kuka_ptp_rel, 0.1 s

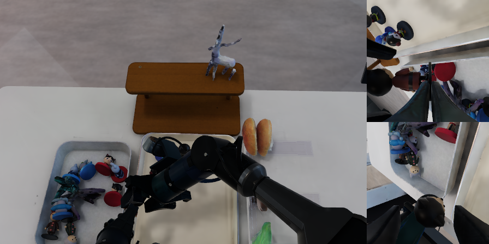R joints 44 116 -92 49 56 10, 248 125 148, -20 69 -69, 10 -69 -72, 51. L joints -69 71 -33 53 54 19, 209 155 133, 67 3 -74, -66 49 -57, 3. Camera 5 -12 866, 52 7 -85, 6 -100 -4

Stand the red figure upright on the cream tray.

R: PTP_REL {A1 0.00, A2 -0.07, A3 0.08, A4 -0.11, A5 -0.02, A6 0.10}
R: GRIP(47.8)
L: GRIP(0.0)
